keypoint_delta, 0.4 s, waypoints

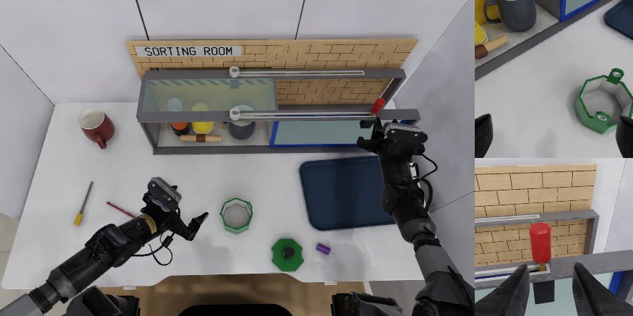R 369 626 407, 15 20 97, 99 -1 -15, 33. L -115 706 229, 50 64 59, 76 -1 -65, 98. Camera 868, 1 89 45, 100 -1 0

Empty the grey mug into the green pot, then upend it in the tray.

R494500500499499499491501502 L500500500503500497497500503
